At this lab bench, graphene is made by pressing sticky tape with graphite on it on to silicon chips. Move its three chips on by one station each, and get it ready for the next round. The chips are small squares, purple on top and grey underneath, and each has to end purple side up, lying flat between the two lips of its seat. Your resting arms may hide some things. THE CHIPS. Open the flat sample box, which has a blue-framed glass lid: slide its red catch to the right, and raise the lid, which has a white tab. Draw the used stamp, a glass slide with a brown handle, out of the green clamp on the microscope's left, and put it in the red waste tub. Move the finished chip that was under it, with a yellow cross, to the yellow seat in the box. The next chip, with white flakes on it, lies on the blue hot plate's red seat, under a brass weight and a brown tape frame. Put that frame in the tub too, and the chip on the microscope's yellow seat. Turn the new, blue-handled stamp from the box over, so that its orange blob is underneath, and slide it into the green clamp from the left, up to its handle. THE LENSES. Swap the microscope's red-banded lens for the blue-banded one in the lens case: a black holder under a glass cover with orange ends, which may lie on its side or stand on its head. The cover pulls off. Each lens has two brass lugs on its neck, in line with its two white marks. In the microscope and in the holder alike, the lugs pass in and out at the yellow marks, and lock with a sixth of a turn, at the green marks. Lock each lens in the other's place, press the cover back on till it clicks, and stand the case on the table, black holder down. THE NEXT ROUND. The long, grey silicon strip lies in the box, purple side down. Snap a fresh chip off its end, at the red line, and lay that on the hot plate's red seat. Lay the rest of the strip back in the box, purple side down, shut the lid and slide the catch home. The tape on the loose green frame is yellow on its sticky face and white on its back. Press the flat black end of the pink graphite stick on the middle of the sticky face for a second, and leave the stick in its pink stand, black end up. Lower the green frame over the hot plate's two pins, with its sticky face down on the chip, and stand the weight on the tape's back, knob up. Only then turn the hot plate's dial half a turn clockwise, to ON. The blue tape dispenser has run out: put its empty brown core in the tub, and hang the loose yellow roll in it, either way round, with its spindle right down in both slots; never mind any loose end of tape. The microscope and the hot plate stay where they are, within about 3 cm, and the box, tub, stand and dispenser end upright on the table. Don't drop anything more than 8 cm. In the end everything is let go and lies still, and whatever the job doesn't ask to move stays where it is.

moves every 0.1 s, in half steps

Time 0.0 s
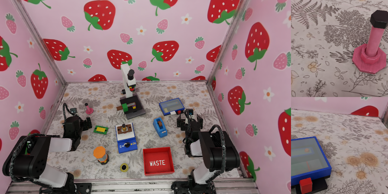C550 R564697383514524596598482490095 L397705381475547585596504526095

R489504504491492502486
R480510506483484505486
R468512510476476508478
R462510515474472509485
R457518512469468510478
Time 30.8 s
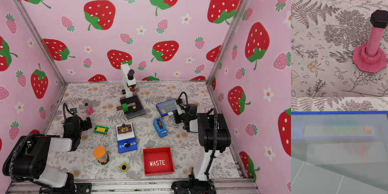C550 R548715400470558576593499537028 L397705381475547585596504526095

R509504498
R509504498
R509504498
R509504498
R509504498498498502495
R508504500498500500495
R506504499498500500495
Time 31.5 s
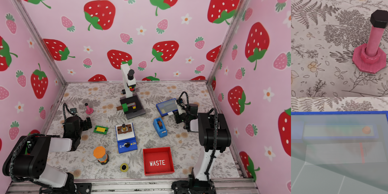C550 R548715400468557575592500538023 L397705381475547585596504526095

R505504497
R505504497
R503506494
R509496483
R514484472
R508474459498500498508
R502466449498500498508
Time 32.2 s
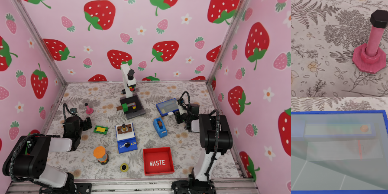C550 R549713398468557575592501538027 L397705381475547585596504526095

R490468447500500498525
R483478450498500498521
R481492452494500497510
R485500462494500499500
R484500466
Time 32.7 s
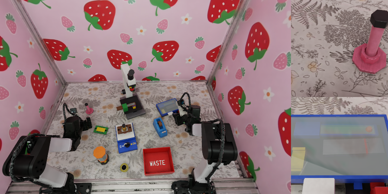C550 R548708393468556576592499539050 L397705381475547585596504526095

R486500467
R484498466
R484494468
R486496469
R486498467
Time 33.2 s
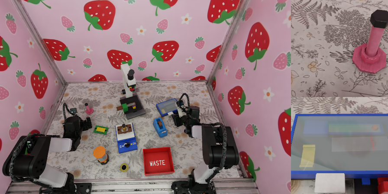C550 R546706390468556576592500539050 L397705381475547585596504526095

R487500471
R492502476
R496506479
R496506481
R496506481
R496504481
R496504481
R496504481
R496504481
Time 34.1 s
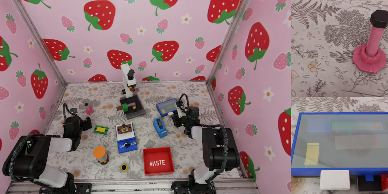C550 R545706389468557576592500539050 L397705381475547585596504526095

R495504483
R497504485
R496504489
R496504489
R496504489
R496504489
R496504489
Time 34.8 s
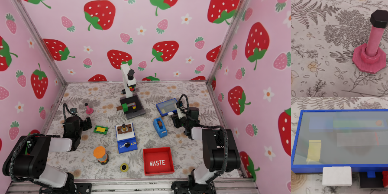C550 R545706388469557576592500538050 L397705381475547585596504526095

R498502491
R499500496
hold
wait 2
R491516515
R484528530
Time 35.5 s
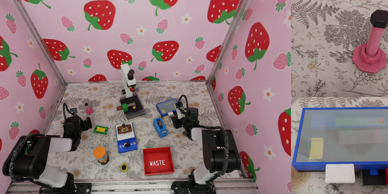C550 R544707387469558575592500538050 L397705381475547585596504526095

R486530532
R488524540
R493504549508502500500
R490500553510502500500
R494500544510502500500
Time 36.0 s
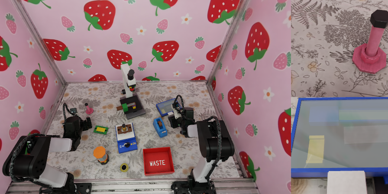C550 R541714391469561573592501539050 L397705381475547585596504526095

R496502534508502500500
R496504532508502500500
R496502532508500502500
R496504532508500502500
R496504532506500501500
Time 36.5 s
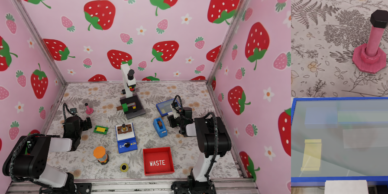C550 R540716393469560574592501538050 L397705381475547585596504526095

R494504531506500501500
R495500527506500501500
R497498524506500499500
R498496520506500499500
R498496520506500499500
R498496520506500501495
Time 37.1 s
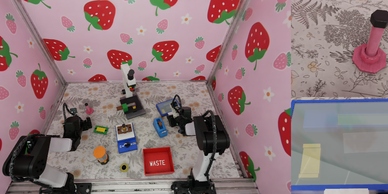C550 R540717394469560574592501538049 L397705381475547585596504526095

R499498518506500501495
R499498518506500501495
R501498518504500499495
R501498516504500499495
R501500516504500501495
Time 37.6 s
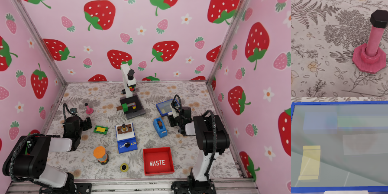C550 R540717395469559574592501538040 L397705381475547585596504526095

R499500516504500501495
R499500516504500501495
R501500516504500499495
R499500516504500501495
R499500516504500501495
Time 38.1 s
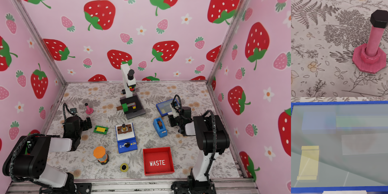C550 R540717395469559574593500538034 L397705381475547585596504526095

R499500516504500501495
R499500516504500501495
R499500516504500501508
R499500516
R499498514
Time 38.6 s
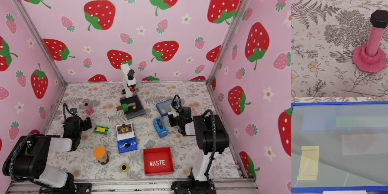C550 R540717395469559575593500538034 L397705381475547585596504526095

R500500510
R499500506
hold
hold
hold
hold
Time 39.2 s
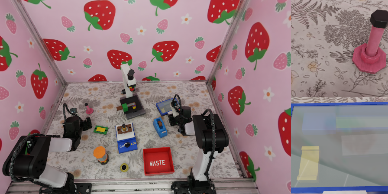C550 R540717396469558575593500538034 L397705381475547585596504526095

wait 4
R506498491
R512496482
R515496472
R518494461
R517492456
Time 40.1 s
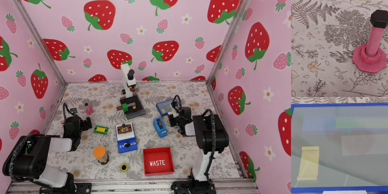C550 R540717395469558576593500537034 L397705381475547585596504526095

R518488457
R514480468
R511474476
R507468483
R503462486
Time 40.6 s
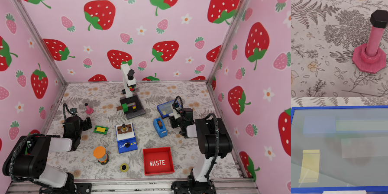C550 R541715392470559575593500538034 L397705381475547585596504526095

R502458492
R501454496
R500450502
R499446504
R498440508506498503500
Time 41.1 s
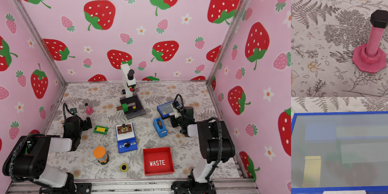C550 R541712391470561573592500538034 L397705381475547585596504526095

R498436510507500503500
R497430516507500503500
R495428517509500504500
R493422525509500504500
R492420529509500504500
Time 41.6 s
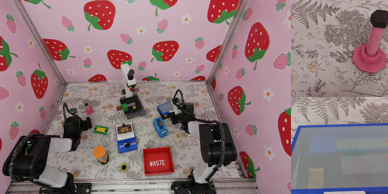C550 R541707393470562572592501538034 L397705381475547585596504526095

R489418537510500502500
R486418540510502502500
R485428544502502500500
R485440544496502499500
R485454548491502496500
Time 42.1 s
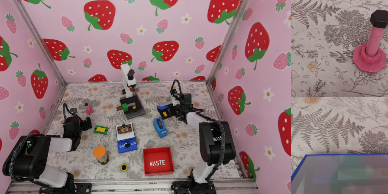C550 R537696402470563571592500539034 L397705381475547585596504526095

R485468544487502495500
R488480542485502495500
R489490539483502493500
R489498537483504493500
R489504535481504492500
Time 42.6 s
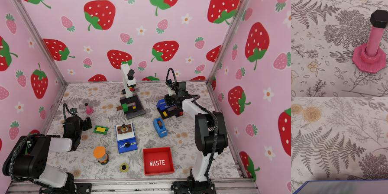C550 R532691413471569566592500540034 L397705381475547585596504526095

R490508533479504492500
R490510531479504492500
R492512529477504492500
R493514527477504492500
R493514527477504492500
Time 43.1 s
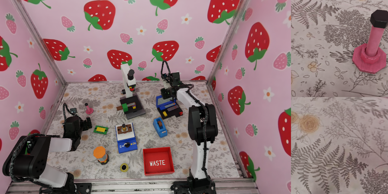C550 R528692423475577559592500539034 L397705381475547585596504526095

R493514525477502492500
R499512514483502495500
R500512510485502495500
R501510506487502495500
R500510508487502495500
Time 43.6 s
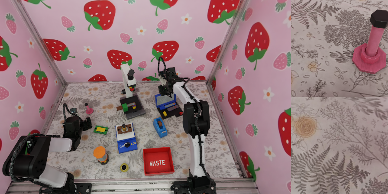C550 R526694429478582552592500539034 L397705381475547585596504526095

R503508507489502496500
R503508505491502496500
R503508507490502498500
R500508508490502498500
R500508508490502498500
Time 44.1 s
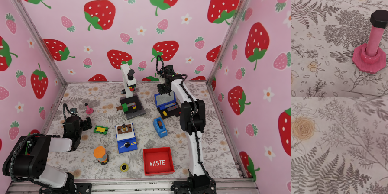C550 R525696432480585548592500539034 L397705381475547585596504526095

R504506503492502498500
R503506496
R503506493
R503506493
R503506493
R503506493
R503506493
R503506493
R503504493
R503506493
R503506493
R503506493
R503504493
R503506493
R503504493
R503504493
R503504493
R503506493
R503504494
R503506494
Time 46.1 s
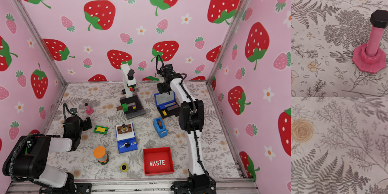C550 R525696433480586547592500538034 L397705381475547585596504526095

R503506493
R503504494
R503504494
R503504494
R503504494
R503504494
R503504494
R503502494498500500516 L528490491491510502492
R503500494498500500516 L554482482483520503492
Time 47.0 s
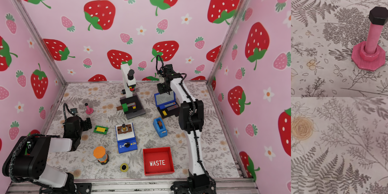C550 R525696432481587545592501538045 L399706380477549584597505524090

R502498498500500500509 L556478482483522503495
R500494502502500500513 L563472481479526504491
R499494506504500501512 L568482474470528507491
R498492508504500501506 L560492473471524505495
R503476505 L563490467470526507492
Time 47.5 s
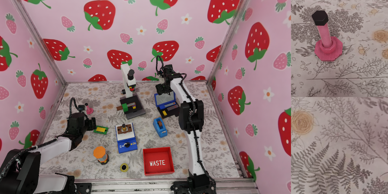C550 R526696430481588544592501538061 L411699378489556582599507508077

R508460502 L566492464466528508492
R506462501506500501500 L557492468472524507495
R504454499506500499500 L561484467473526505491
R505446495506500499500 L562484461468528506491
R507442497508500502500 L555486466473524505500
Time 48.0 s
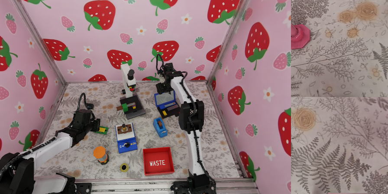C550 R526693429481589542592501538061 L422696374498568574599511493063

R505434497510500502500 L561480467473526505492
R507430493510500502500 L563482459470528507492
R507428495510500502500 L555486466474524507495
R506432501512500502500 L558488464472526507491
R506442503512500502500 L561496459466528510491
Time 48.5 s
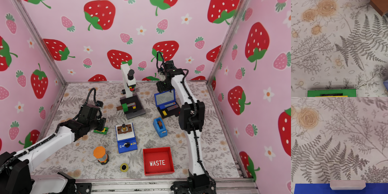C550 R526688428481589541592502538061 L436690370509577563596510474049

R506454503512500500500 L552496463470524508500
R506460503512500500500 L559488460470528507500
R505460505512500502500 L559488456466528508500
R505460505512500502500 L550492461470526507500
R505458507512500502500 L553492459470526507500
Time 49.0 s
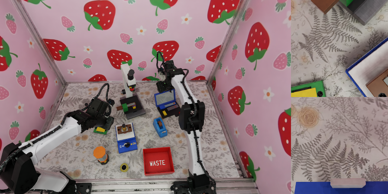C550 R526688427482589541592502538061 L449685366517585550590507457047

R505458507512500502500 L545496456470524508500
R505458507512500502500 L551492459472526509500
R505456507514500501500 L535494468478520506500
R505456507514500501500 L524498468480516506500
R504456509514500503500 L520498469480514506500
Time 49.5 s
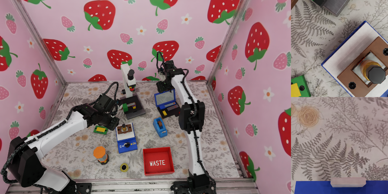C550 R526688427482590540592502538061 L457683362519590538584505447047

R505456507514500503500 L524496472482514507500
R505456507514500503500 L523496476483514505500
R505458507514500503500 L517498477485512505500
R505458507514500503500 L514498478485512503500
R504456509514500501500 L514500478487512504500
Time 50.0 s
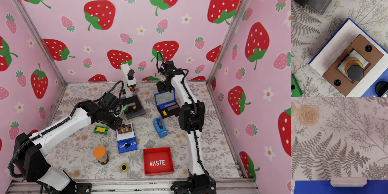C550 R526689427482590540592502538061 L461682360520593532581502442047

R504452511514500501500 L516498479487510504500
R504452511516500503500 L516498481489510504500
R504452511516500503500 L509500483489508504500
R504454509514500503500 L503502484491506504500
R504456509514500503500 L501502486491504502500
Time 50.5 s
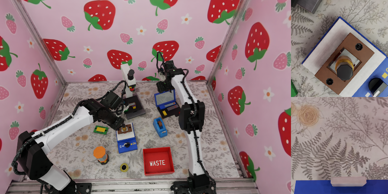C550 R526689427482590540592502538061 L463681359520594528579501439047

R504456509514500503500 L500502488493504503500
R504456509514500501500 L502502490493504503500
R504454509514500501500 L502502490493504503500
R504454509514500503500 L502502490495504503500
R504454509514500503500 L502502490496504501500
R504454509514500503500 L502502490496504501500
R504454509514500503500 L502502490496504501500
R504454509514500503500 L502502490496504501500
R504454509514500501500 L502502490496504501500
R504454509514500501500 L502502490495504503500
R504454509514500503500 L500500492
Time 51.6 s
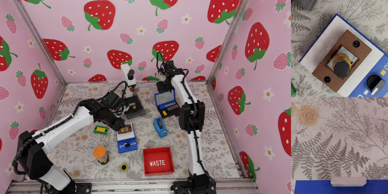C550 R526689427482590540592502538061 L463681358520594527579501438047

R504454509514500503500 L499500496
R504454509514500503500
R504454509514500503500
R504454511514500503500
R504454509514500501500
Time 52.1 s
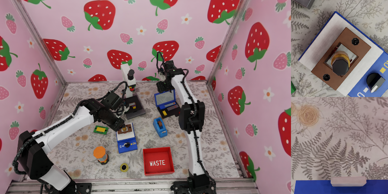C550 R526689427482590540592502538061 L463681357520595526578501437047

R504454509514500501500
R504456509514500503500
R504456509514500503500
R502456509514500503500
R504456509514500503500
R504456509514500503500
R504456509514500503500
R504456509514500501500
R504456509514500501500
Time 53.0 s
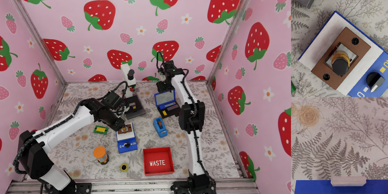C550 R526688427482590540592502538061 L463681357519595525578501437047

R504458509514500503500
R504460509514500503500
R504462509514500503500
R504464509512500500500
R504466509512500500500
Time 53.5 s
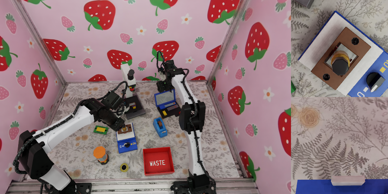C550 R526687427481589541592502538061 L463681357519595525578501437047

R504466509512500502500
R504466509512500502500 L508520510500498498500
R504466509512500502500 L515540517503498496500
R504466509512500500500 L515538517
R504466509512500500500 L513548515
R504466509512500502500 L513544515
R504466509512500502500 L511546514
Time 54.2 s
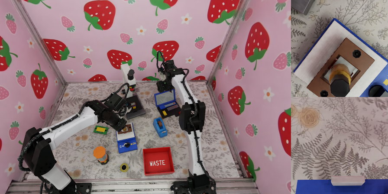C550 R526687427481589541592502538061 L465688360520594526578501437047

R504466509512500502500 L508536510
R504466509512500500500 L507532507
R504466509512500500500 L505528507
R504466509512500502500 L505532505
R504466509512500502500 L503534505
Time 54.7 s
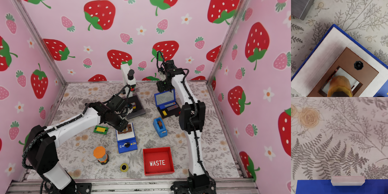C550 R526687427481589541592502538061 L467692362521594527578501437047

R504466509512500502500 L502528502
R504466509512500500500 L502526502
R504466509510500500500 L502526500
R504466509510500502500 L502528500
R504466509512500502500 L498526498
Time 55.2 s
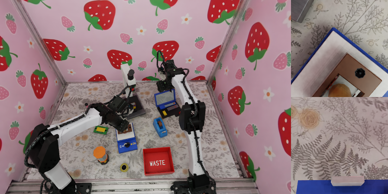C550 R526687427481589542592501538061 L467694363521594527578501437047

R505470507510500502500 L498520498
R505472507510500500500 L496516497
R505472507510500500500 L496514497
R505472507510500502500 L497514495
R505472507510500502500 L497516495
R505472507510500502500 L497514495
R505472507510500500500 L497514495
R505472507510500500500 L497516495
R505472507510500502500 L497516495
R505472507510500502500 L497516495
R505472507510500502500 L497516495
R505472507510500500500 L497516495
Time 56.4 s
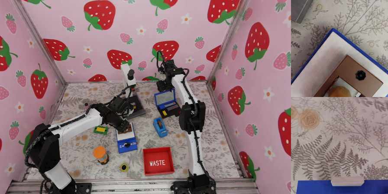C550 R526687427481589542592501538061 L467695363521594527578501437047

R505472507510500500500 L497512495
R505472507510500502500 L498506498
R505472507510500502500
R505472507510500502500
R505472507510500500500
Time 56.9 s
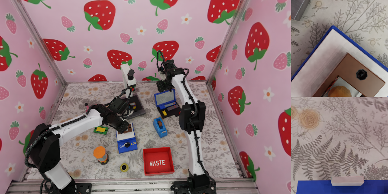C550 R526687427481589542592501538061 L467697362521594527578501437047

R505472507510500500500
R505472507510500502500
R505472507510500502500
R505472507510500502500
R505472507510500500500
R505472507510500500500
R505472507510500502500
R505472507510500502500
R505472507510500502500
R505472507510500500500
R505472507510500500500
R505472507510500502500
R505472507510500502500
R505472507510500502500 L500500500500502500460
